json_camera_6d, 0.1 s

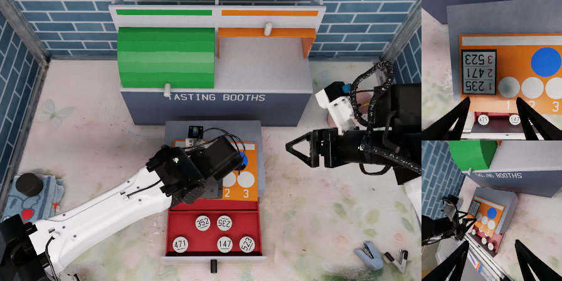R 184 8 646, -63 -2 78, 77 -10 62, 75. L -34 91 749, 1 8 100, 100 4 -1, 76. Camera 867, -1 -45 -89
{"right": {"position": [0.184, 0.008, 0.646], "rotation": [-0.065, -0.994, -0.084, 0.774, -0.104, 0.624], "gripper": 0.075}, "left": {"position": [-0.034, 0.091, 0.749], "rotation": [0.039, -0.996, 0.080, 0.999, 0.038, -0.014], "gripper": 0.076}}

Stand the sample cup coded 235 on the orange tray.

{"right": {"position": [0.184, 0.008, 0.646], "rotation": [-0.065, -0.994, -0.084, 0.774, -0.104, 0.624], "gripper": 0.076}, "left": {"position": [-0.015, 0.105, 0.723], "rotation": [-0.025, -0.997, -0.076, 1.000, -0.024, -0.020], "gripper": 0.077}}
